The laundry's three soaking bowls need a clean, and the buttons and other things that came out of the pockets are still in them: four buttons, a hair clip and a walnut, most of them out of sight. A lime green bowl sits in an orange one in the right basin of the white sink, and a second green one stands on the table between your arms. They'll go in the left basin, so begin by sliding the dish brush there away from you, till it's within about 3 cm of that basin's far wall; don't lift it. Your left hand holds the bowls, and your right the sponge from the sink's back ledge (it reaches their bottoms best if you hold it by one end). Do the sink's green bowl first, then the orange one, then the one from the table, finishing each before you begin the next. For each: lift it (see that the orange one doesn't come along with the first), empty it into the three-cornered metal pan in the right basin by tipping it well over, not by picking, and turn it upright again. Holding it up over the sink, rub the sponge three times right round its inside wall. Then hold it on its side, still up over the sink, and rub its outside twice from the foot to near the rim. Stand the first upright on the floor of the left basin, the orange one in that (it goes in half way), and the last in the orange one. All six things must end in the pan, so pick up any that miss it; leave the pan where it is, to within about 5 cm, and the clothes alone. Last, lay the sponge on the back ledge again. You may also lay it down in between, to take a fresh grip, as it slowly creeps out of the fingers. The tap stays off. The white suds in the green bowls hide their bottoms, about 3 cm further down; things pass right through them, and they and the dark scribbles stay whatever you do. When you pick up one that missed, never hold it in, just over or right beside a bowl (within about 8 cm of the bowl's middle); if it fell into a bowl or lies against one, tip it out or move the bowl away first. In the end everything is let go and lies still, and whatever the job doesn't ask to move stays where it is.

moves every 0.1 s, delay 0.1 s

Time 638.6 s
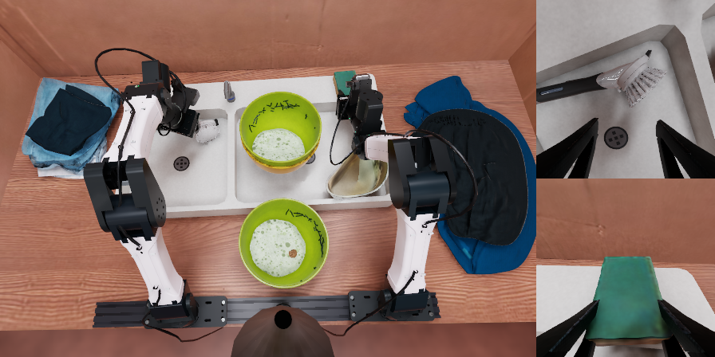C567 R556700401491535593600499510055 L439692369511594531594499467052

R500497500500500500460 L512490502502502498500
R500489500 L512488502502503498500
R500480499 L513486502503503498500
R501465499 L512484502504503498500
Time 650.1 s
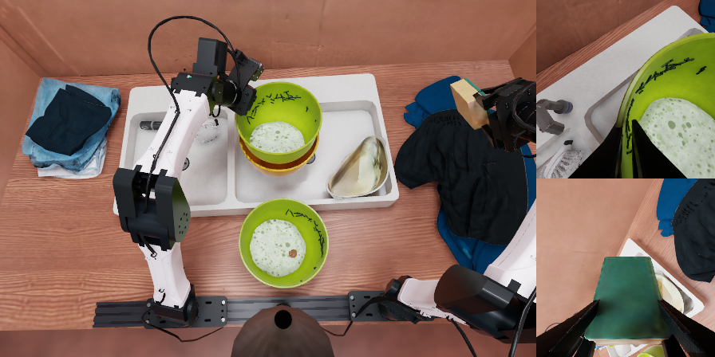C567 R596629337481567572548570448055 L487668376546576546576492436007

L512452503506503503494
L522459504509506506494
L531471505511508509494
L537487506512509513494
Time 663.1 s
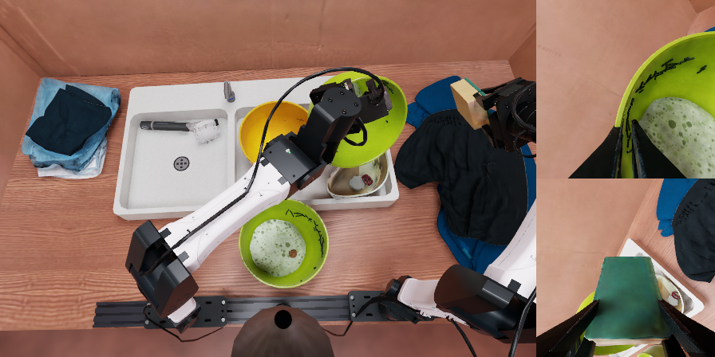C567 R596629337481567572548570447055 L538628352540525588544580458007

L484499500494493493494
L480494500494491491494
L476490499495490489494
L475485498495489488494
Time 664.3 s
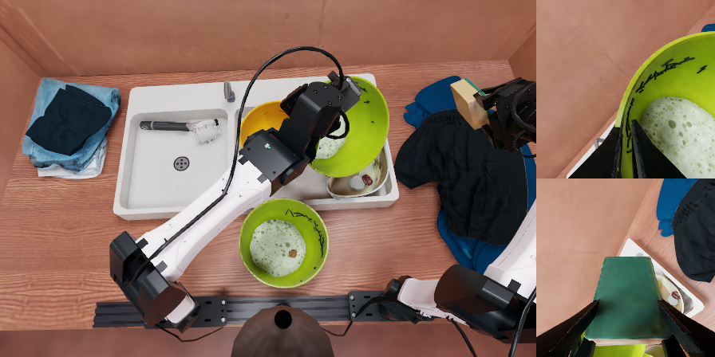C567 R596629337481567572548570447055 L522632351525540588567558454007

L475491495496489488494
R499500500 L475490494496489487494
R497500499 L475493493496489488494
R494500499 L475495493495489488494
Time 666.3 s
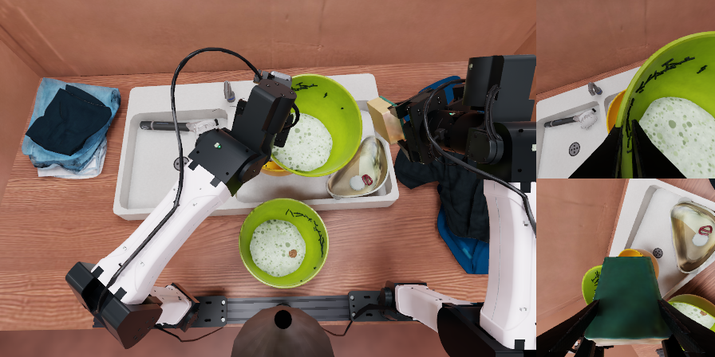C567 R553626328466573559537568437055 L497636345510558581595518475007

R469492488497505504490 L486515490494494494494
R469491488497505505490 L486515489493494494494
R467492488496506505490 L486516488493494493494
R469494490496505505490 L486516489494494494494
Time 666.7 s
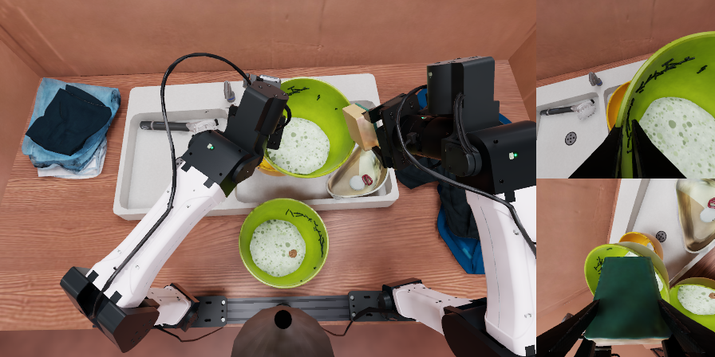C567 R540624324462574556534567434055 L493638343509562578597511480007

R468496492496506505490 L486515489494494494494
R470497493495506504490 L487515489493495494494
R471497494496505504490 L488516489493495494494
R483498497497505502490 L492514490495496496494
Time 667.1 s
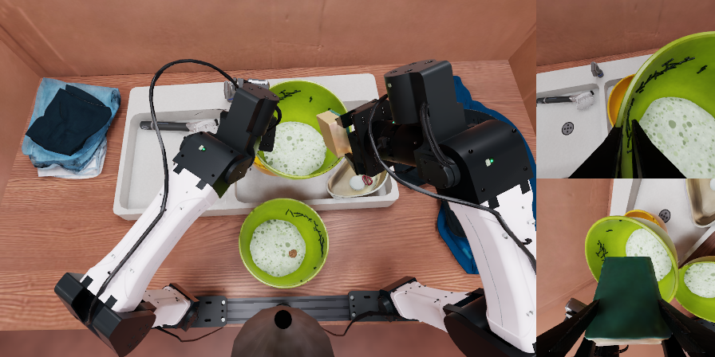C567 R528623320458574552530566431055 L489640342508565575599505486007

R486498497498505502490 L493513491496497497494
R486497497499504501490 L493512491496498497494
R485497497499503501490 L493512491496498498494
R487498498499502501490 L493512491496498498494
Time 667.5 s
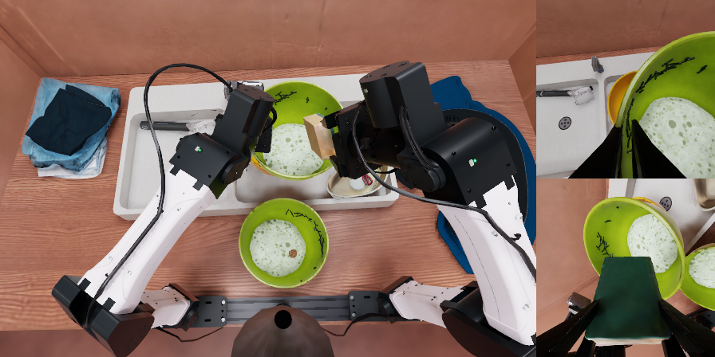C567 R522622319457574551526565428055 L488641341508567574599501488007

R490499498 L494512492496498498494
R492499498499502500490 L494512492496498499494
R492498498 L494511492497498499494
R492498498500502500490 L495511493497499499494
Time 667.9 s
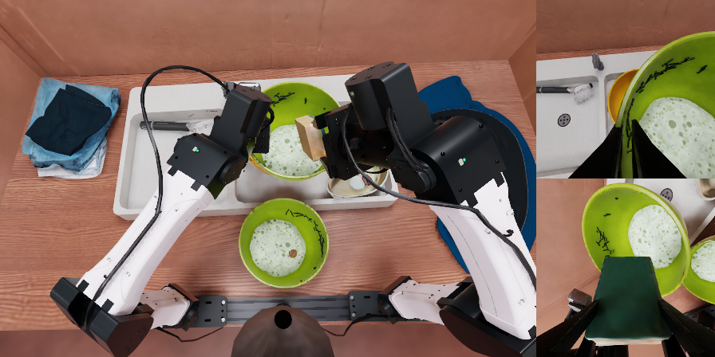C567 R518622318456575550525564427055 L487642340508568573599499490007

R492499498500501501490 L495510493497499499494
R494499499 L495510493497499499494
R496499499 L496510493
R497499500 L497507495
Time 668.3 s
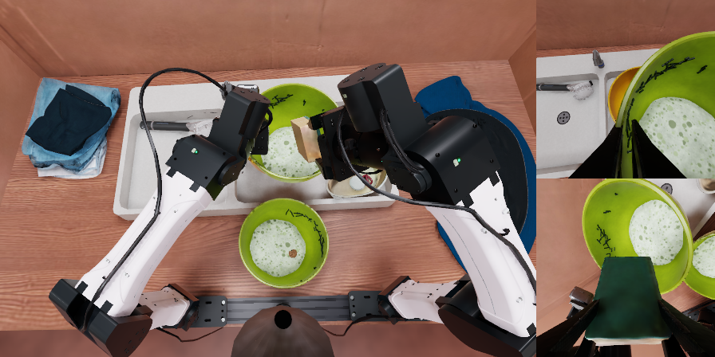C567 R516622317456575550524563426055 L486643339508568572600498491007

R497499500 L498505497
R498499501 L499503499
R498499501 L499501499
R499499501
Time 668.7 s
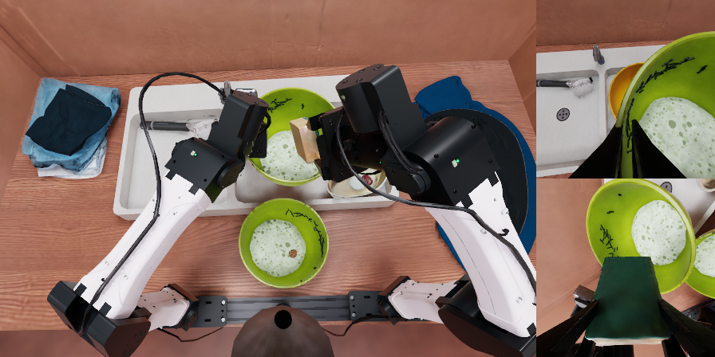C567 R516622317456575549524563426055 L486644339508569571600498491007

R499499501
hold
hold
hold
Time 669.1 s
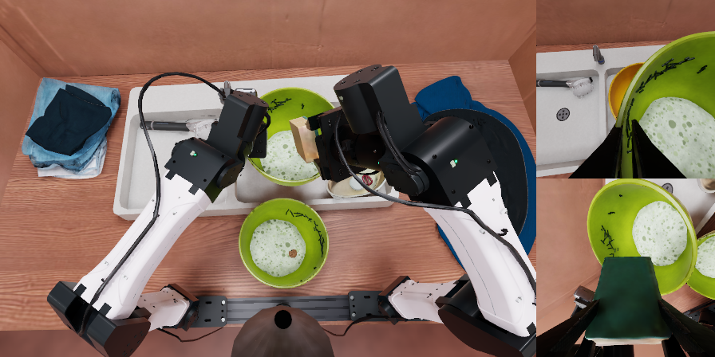C567 R516622317456575550524563426055 L486644338508569571600498491007

hold
R498510510498501497490 L500498500504500502494
R496521520497503495490 L499496500508500504494
R496527525497504493490 L499494501510500505494
R499532527496504492490 L498492501512500507494
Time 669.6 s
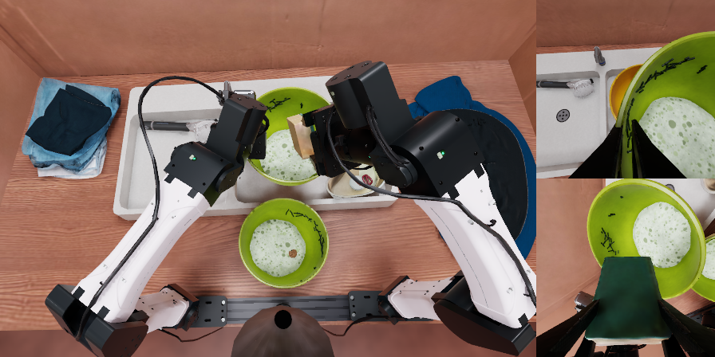C567 R514624321458576550524563426055 L485644339507567574600498492007

R502537528495505491490 L499491501513500509494
R503540527494505490490 L499492500512500510494
R508543529493505489490 L498492500512499510494
R511542531493506488490 L498492501513499510494
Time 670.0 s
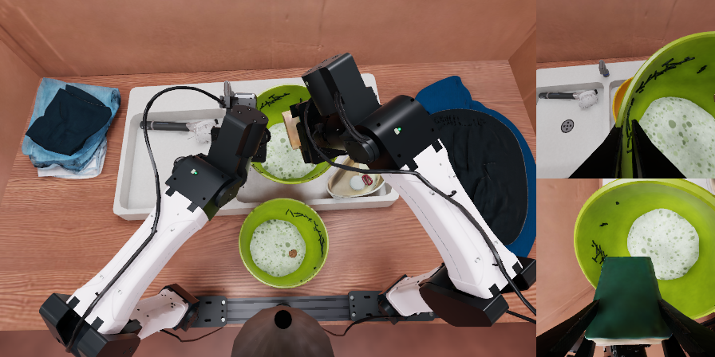C567 R511632329465580549525559423055 L485642339505557582600503492007

R512535525494505489490 L498493501511499510494
R525526519492504490490 L497495500507499508494
R539514514492503491490 L498496500504499506494
R537504510494502494490 L500496500503500504494
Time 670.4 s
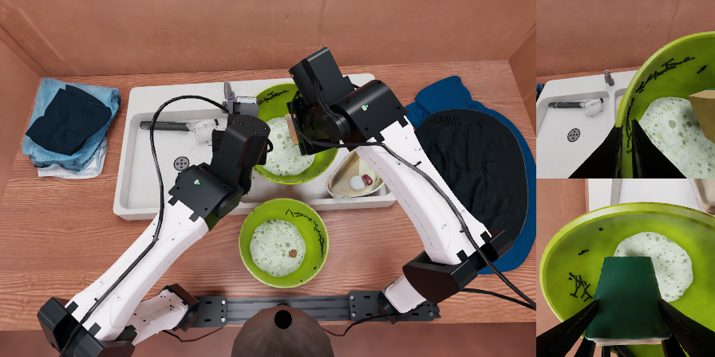C567 R515643337477587544526549417055 L484641339501550586599509493007

R521506491490500496490 L501496500503500504494
R509513472484499498490 L501497500502500504494
R505515472484500499490 L499497500502499503494
R493514471484499504490 L498497501
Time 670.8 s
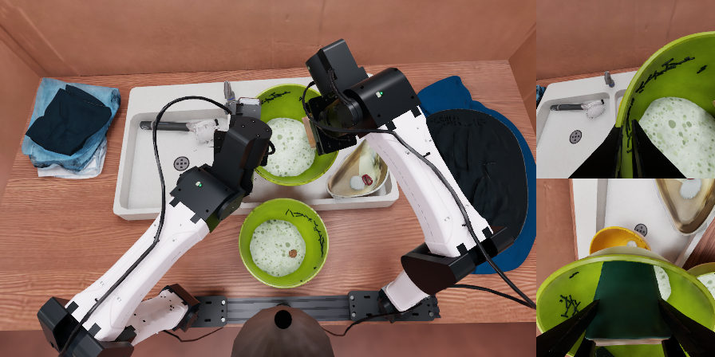C567 R522645334482592535527539412055 L485641338502549587599512491007

R484515467482498507490 L497497502
R482515468483497508490 L497498502
R472515471483496512490 L498499502
R465515473484494515490 L500499501
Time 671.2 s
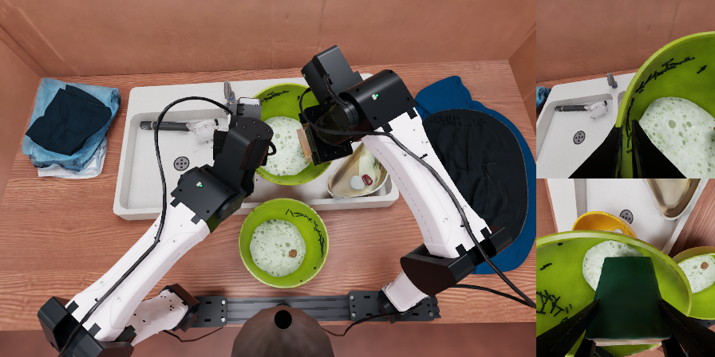C567 R518647327476594524527531409055 L484641339499548588599514493007

R469513476485495514490
R465510487490494516490 L502501500
R462508498494494519490 L503501500
R468508497495494516490 L503501500
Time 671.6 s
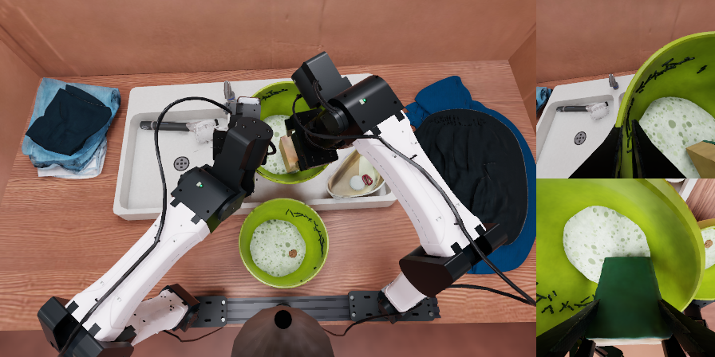C567 R508648325461590518527530409055 L484640339499547588599514494007

R471506501498494514490 L503501499
R470503510503495514490 L502501500
R478503507502496510490 L502501500
R490501510504498505490 L502501500
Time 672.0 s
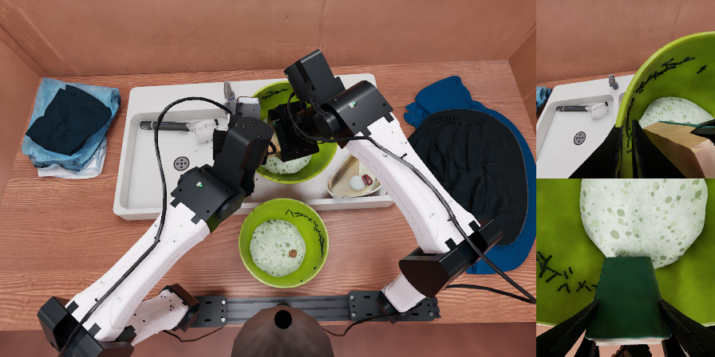C567 R498646331446581523525542413055 L484640339499547588599513494007

R496496519509499503490 L502501499
R499498517508500502490 L502501500
R509495522510502497490 L502501500
R518491528513505493490 L505502499
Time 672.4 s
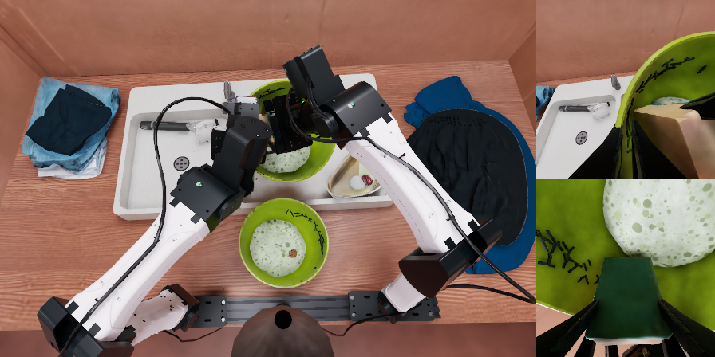C567 R495643336442576530523551417055 L483640339497547588599514496007

R518490527513504493490 L505502499499503499494
R528489527513507490490 L504501499
R537490526512508486490 L503501499
R539490527511510486490 L502501499
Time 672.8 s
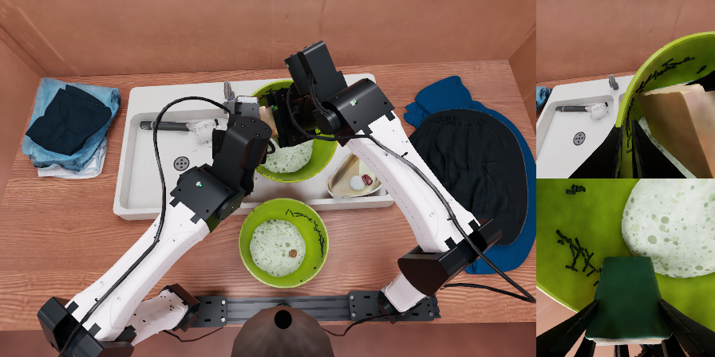C567 R498642340448576538525556421055 L484640339499547588599512494007

R548494522508512483490
R552502512503512481490
R545505507501510483490
R543508499497508485490 L497499501
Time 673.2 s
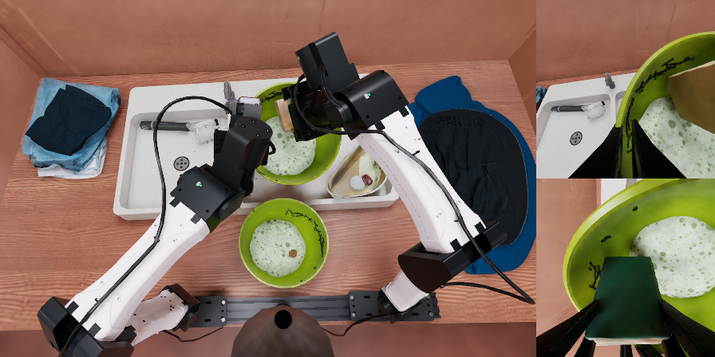C567 R510640343463581546526556421055 L485641339502548588599511492007

R543511490492507486490 L496499501
R541511488492507488490 L496499501
R527510482490505492490 L496499501
R516512471487503494490 L496499501
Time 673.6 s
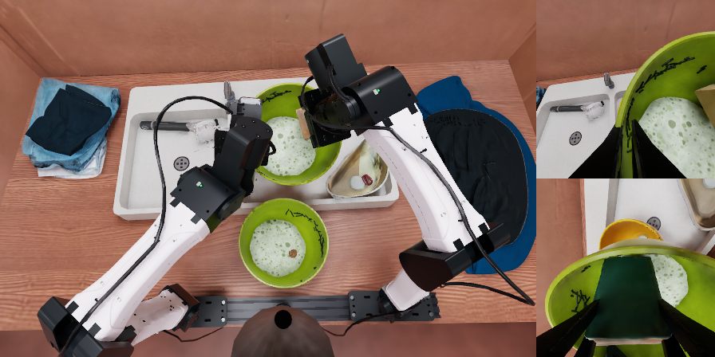C567 R520644339477589539528544415055 L485641339502548588599511492007

R509511469486502497490 L496499501
R496509468486501503490 L497499501
R485510462483499507490 L497499501
R483509465484498508490 L496499501
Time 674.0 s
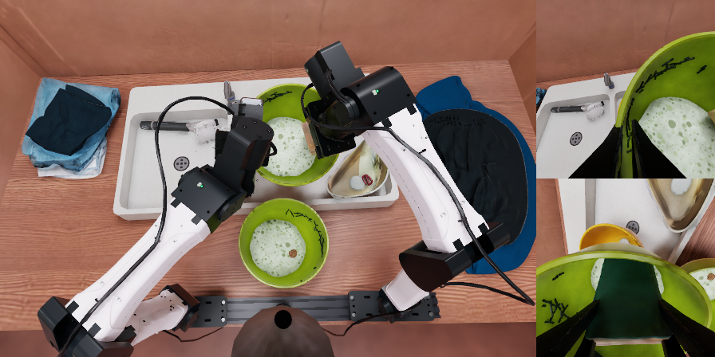C567 R521647331480594528528533410055 L486641338502548588599512491007

R474509469485496512490 L497499501
R467510472485495516490 L498500501
R470509475487495515490
R466506485491494517490
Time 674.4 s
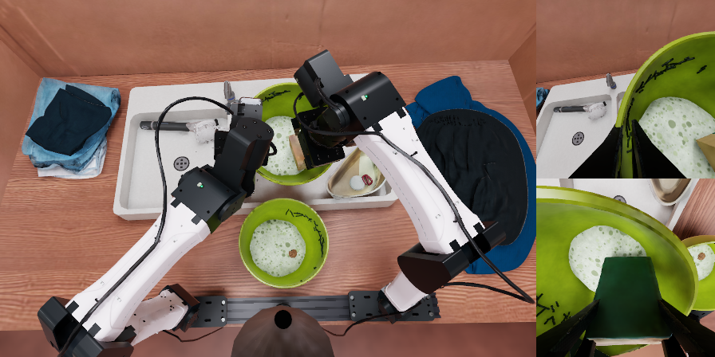C567 R513649325471594518528526408055 L485640338500548588599513493007

R462502495495494520490
R469502495496494517490
R472501500499494515490
R472498509505495515490
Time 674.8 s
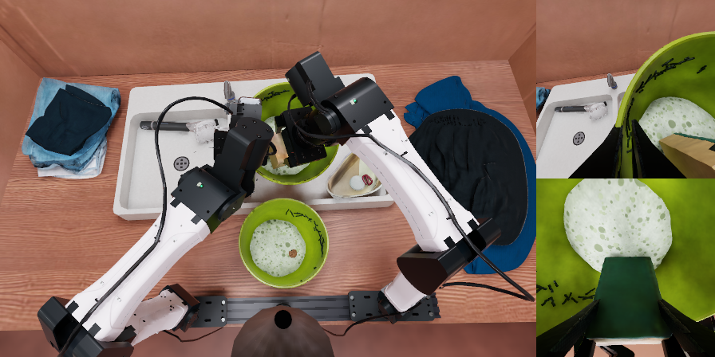C567 R502649328454587518527533410055 L485640339500547588599513493007

R478499505504496511490
R491496508505498506490
R497489516510500505490
R499489516510500504490 L502501499
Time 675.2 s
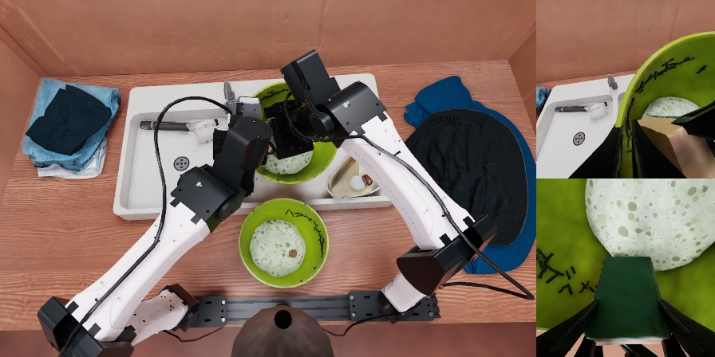C567 R496648333445580524525544414055 L484640339499547588599513494007

R511487519512502498490 L505502498
R520484524514505494490 L506503497498503499494
R520482524514505494490 L506502497498502499494
R531482525514507491490 L505502498
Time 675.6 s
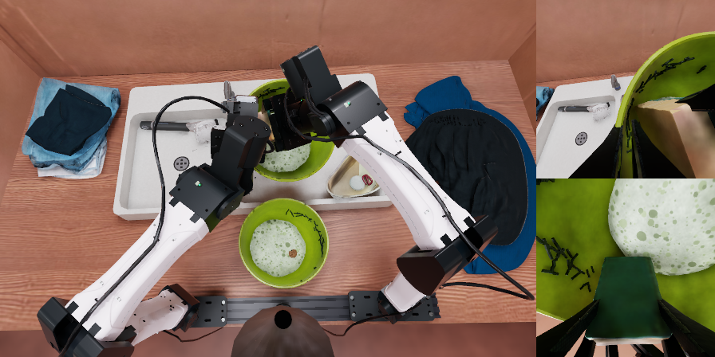C567 R496644339445576534524554419055 L483640339497547588599513496007

R539485524512508487490 L505501498
R540486525511509487490 L503501499
R547491520509511484490
R545501511504510483490
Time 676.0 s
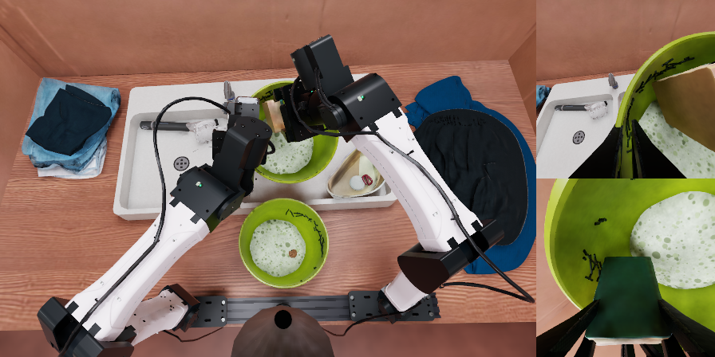C567 R504640343454578544525558422055 L484640339499548588599512494007

R545504506501510483490
R541503503499509486490 L498497502
R534503500498506489490 L497496503
R528505498497505491490 L496496503
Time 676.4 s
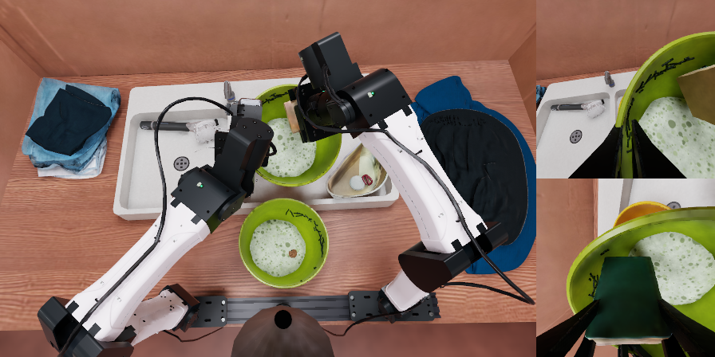C567 R513641342469584545527553420055 L485641338501549587599512492007

R525506499497504492490 L496496503
R522505499498504494490 L496496503
R520504499498503495490 L496496502
R519504497497503495490 L497497502
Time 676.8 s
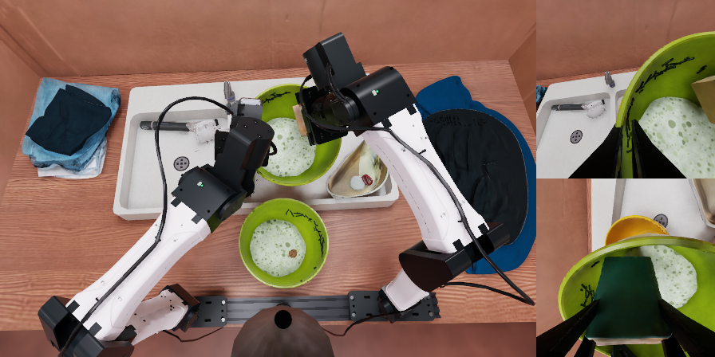C567 R517642341474587543527549417055 L485641338501549587599512492007

R520505496497503494490 L498498501
R518504496497503495490 L500498501
R516502497498502496490
R514501499499502497490
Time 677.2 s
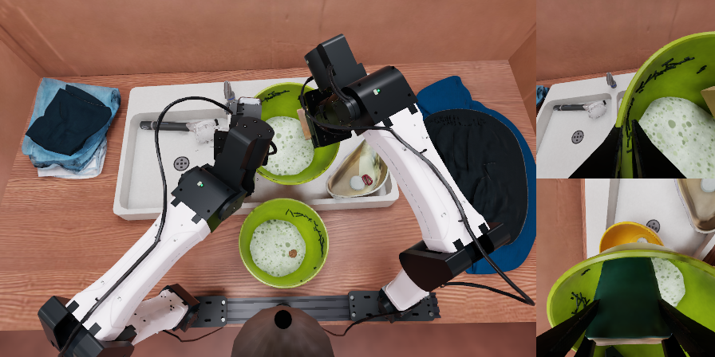C567 R520644339478589540528545415055 L485640339500548588599512493007

R512500500
R511500500
R511500500
R511500500
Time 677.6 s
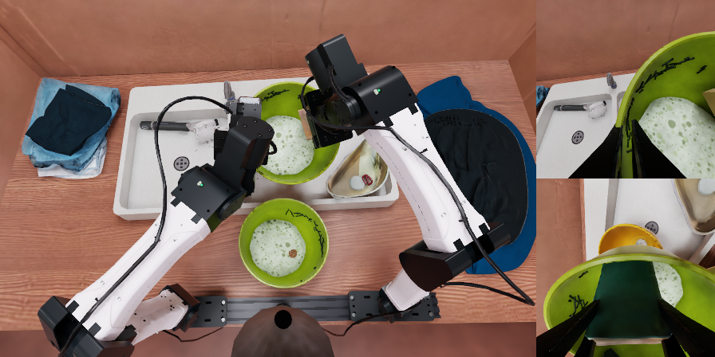C567 R520644339479589540528545415055 L485640339500548588599512494007

R509500500
R508499500
R507499500
R506499500
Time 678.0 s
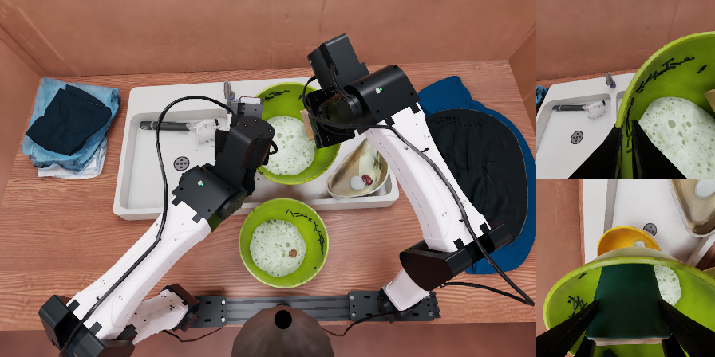C567 R521644339479590539528544415055 L485641339500548587599512493007

R505499500 L498499499
R505499500 L498499499
R504499500 L498499499
R504499500 L498499499
R503500500 L497499499
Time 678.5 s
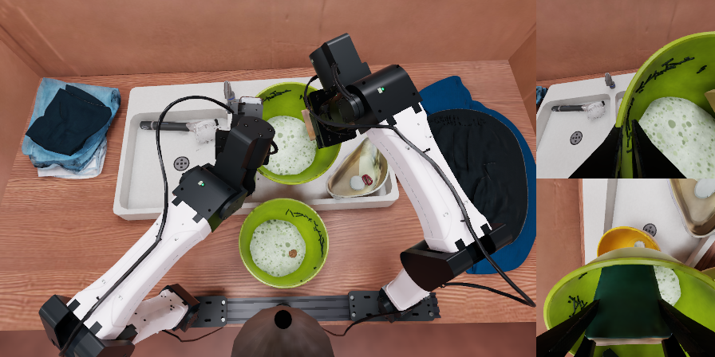C567 R522644339479590539528544415055 L486640339501548588599512493007

R503500500 L497500499
R503500501 L497499499
R502500501 L497500499
R502501501 L497500499
L497500499
L498500499
L498500499
L498500499
L498500499
L498500499
R500506487494501499490 L498500499
R500512472487501499490 L498500499
R499513469486501499490 L498500500
R486513465483499503490 L497498501
R475515459480496507490 L496497502
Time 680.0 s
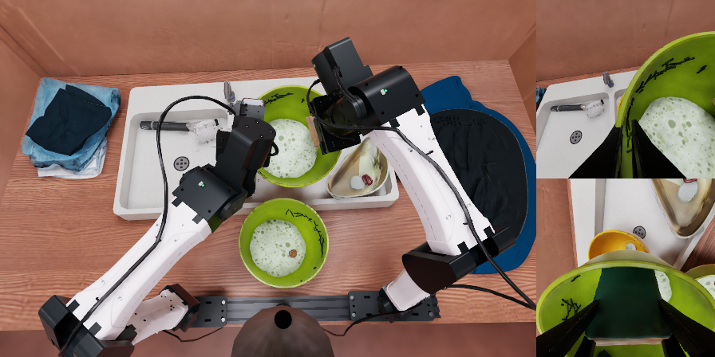C567 R524645335482592534526538411055 L487641338503550587599513490007

R473515461481495509490 L494497503502497500494
R460514463481493515490 L493496503503496499494
R449512463481491520490 L495497503502497499494
R450510465483490519490 L496495503502497498494
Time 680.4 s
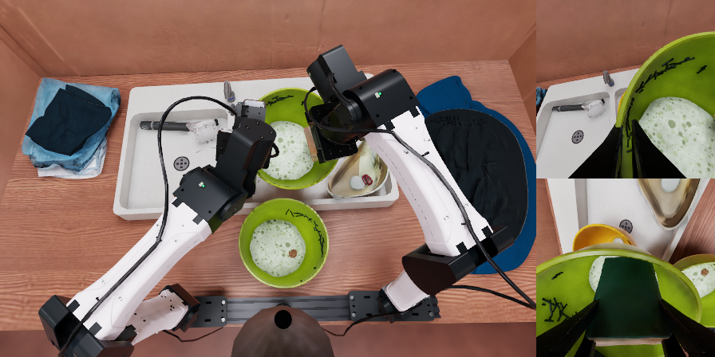C567 R522648329479594526525530408055 L486642338501550587598515490007

R444506473486489523490 L500496502502499497494
R439503482489488526490 L506497500501501496494
R444502481489488524490 L508499499500503496494
R443499486494486523490 L510504498497505497494
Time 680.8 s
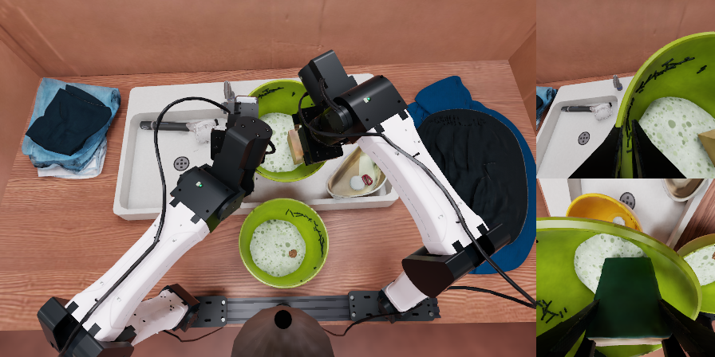C567 R513650329467591523524532408055 L482639339495546589599515498007

R441496496500486524490 L512507498496506499494
R449495492498487520490 L512508499496506500494
R460490495501488516490 L511508499496506501494
R463483504507489515490 L509506499497505501494
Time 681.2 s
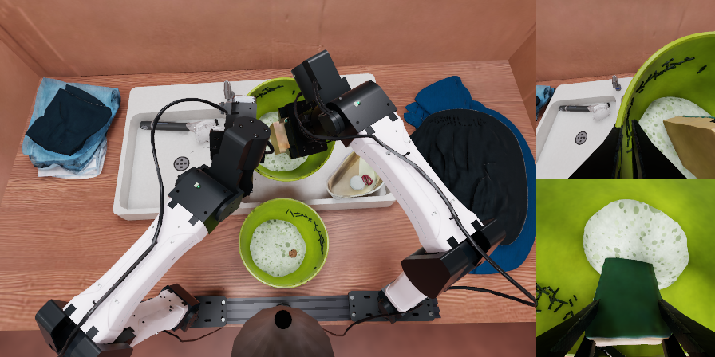C567 R505649335454584529522543412055 L482639339497546589599512497007

R466487500505489513490 L508505500498504501494
R479487501505491507490 L507504500498503501494
R488483506508493502490 L503503501
R487482506508493502490 L501502502
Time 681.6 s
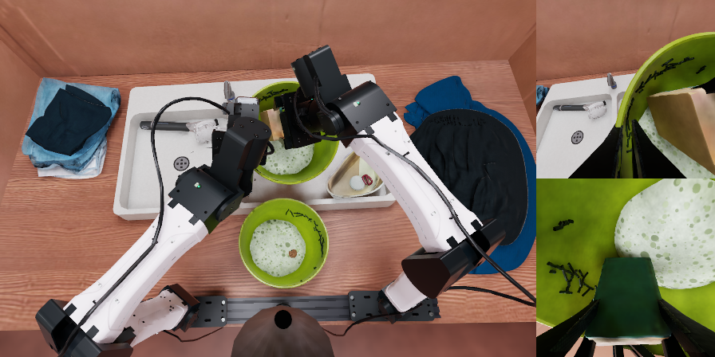C567 R502646341451578538520553417055 L484640338500548588599511494007

R496478510509496499490
R505479514509498495490
R504482512507498496490
R511492508504499493490 L499502499
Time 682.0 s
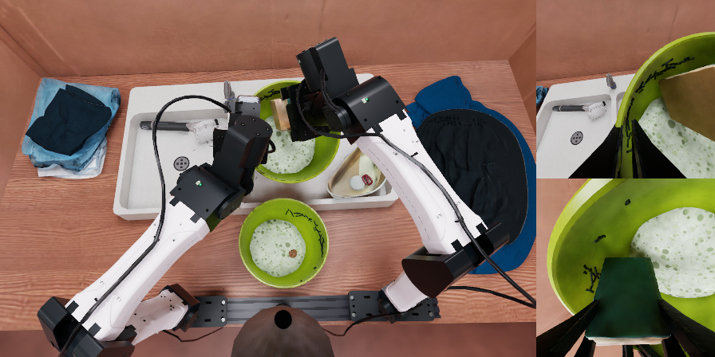C567 R507641344458578547521559422055 L485640339500548588599511494007

R519500504501501489490 L499504499
R518500504500501490490 L499504499
R519503497497502490490 L496503500
R526507493494504489490 L492501500501497502494
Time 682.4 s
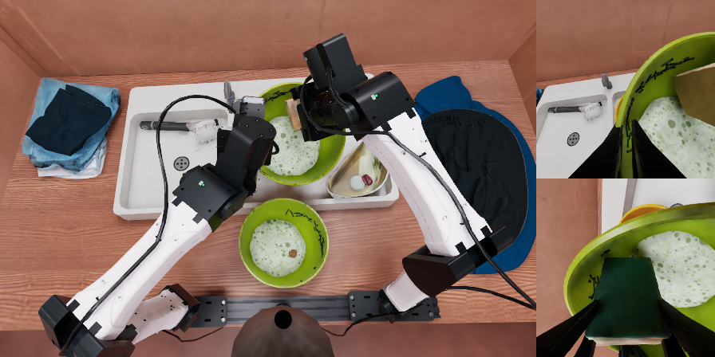C567 R514641343468582547526556421055 L487640338504549587599511490007

R525507494493505490490 L488500501501496502494
R522511486490505491490 L484499503502493502494
R517514478487505493490 L484498503502493501494
R505511478488502498490 L495500499
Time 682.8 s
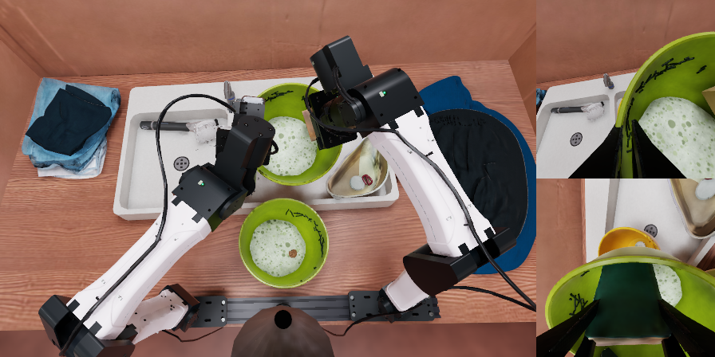C567 R522644338480589540529544415055 L486640339502548587599513491007

R493511471485501502490 L497500499
R483513464481499505490 L497497500
R480512464482498506490 L496495500502497499494
R467512463482494512490 L494492502503496499494
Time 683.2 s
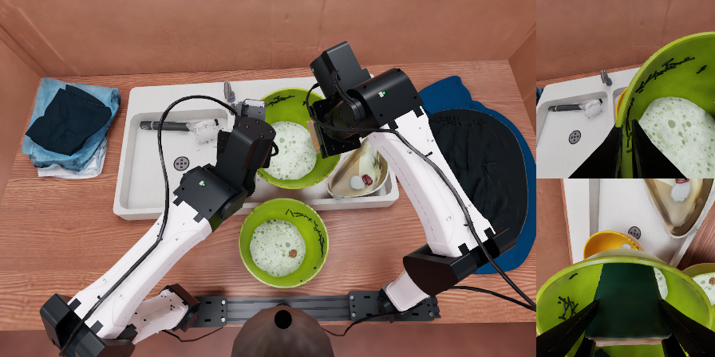C567 R524647332483593532526535410055 L487643338503551586598513488007

R456512460481492517490 L494491502504496499494
R458512461481491516490 L497492501503498498494
R461498472486492515490 L500493501502500497494
R465484481491493514490 L502493500502500496494
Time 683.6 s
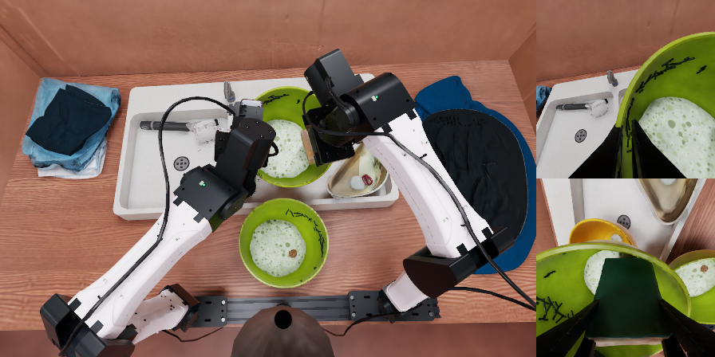C567 R521649328478594525525530408055 L484642338498549587598516493007

R467470483498494513490 L504495500501501496494
R467463485503495513490 L505500500
R470461481508495512490 L508505500498504501494
R475458478511496512490 L512506499497506501494
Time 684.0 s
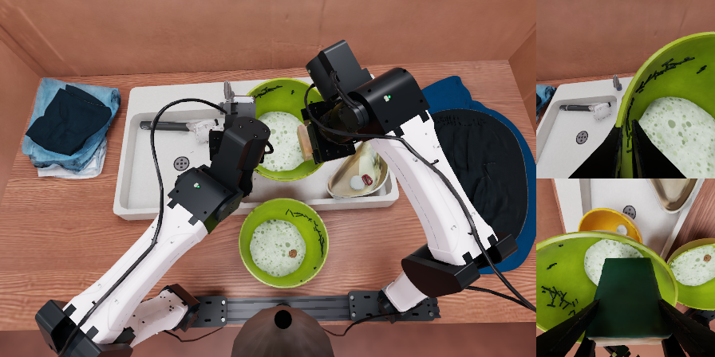C567 R518640326473592529523536409055 L482639339496546589599513499007

R478465478509496511490 L513506499497507501494
R480459477513496512490 L514505499499508502494
R480456477516496512490 L514503499500508504494
R480467479511495510490 L510503499500507505494
